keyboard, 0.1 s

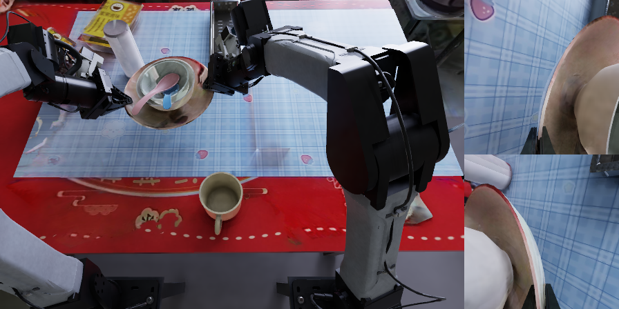R -63 487 422, -67 70 24, 74 65 18, 9. L -252 485 378, 53 75 39, 76 -62 17, 5. Camera 578, -1 90 44, 100 1 0

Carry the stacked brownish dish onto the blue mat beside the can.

R> a1 f14 s2 k1 x9 L> a1 f13 s2 k1 x5
